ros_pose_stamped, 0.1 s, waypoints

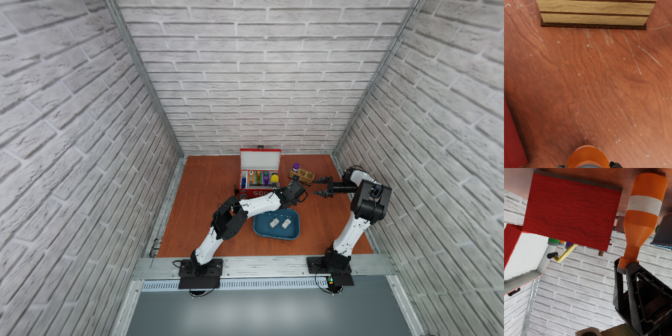R 352 -291 148, 23 92 -32, -96 16 -22, 59. L 333 -162 112, 61 -35 -71, -47 -88 3, 23. Camera -124 69 906, 63 -1 -77, -2 -100 0
right_pose: {position: {x: 0.3524, y: -0.2908, z: 0.1479}, orientation: {x: -0.574, y: 0.577, z: 0.302, w: 0.496}}
right_gripper: {position: 0.0592}
left_pose: {position: {x: 0.3332, y: -0.1621, z: 0.1119}, orientation: {x: 0.897, y: -0.221, z: 0.367, w: 0.104}}
left_gripper: {position: 0.0227}

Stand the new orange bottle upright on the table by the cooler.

right_pose: {position: {x: 0.3535, y: -0.2912, z: 0.1467}, orientation: {x: -0.579, y: 0.571, z: 0.304, w: 0.496}}
right_gripper: {position: 0.0604}
left_pose: {position: {x: 0.3353, y: -0.1558, z: 0.1052}, orientation: {x: 0.899, y: -0.219, z: 0.369, w: 0.090}}
left_gripper: {position: 0.0000}
